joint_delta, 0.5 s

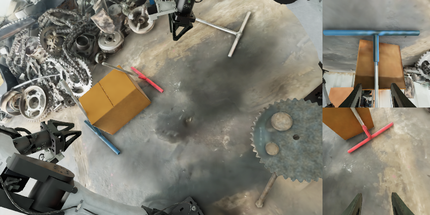R joints 15 125 108 -56 -35 -44, 447 -92 119, 10 62 -78, 91 -36 -18, 46. L joints 24 129 117 -88 40 -76, 413 377 127, 14 -64 -76, 97 23 -1, 46. Camera -83 84 703, 51 3 -86, -55 -75 -35

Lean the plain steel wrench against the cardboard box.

R462478495393667650501 L500500500500500500501
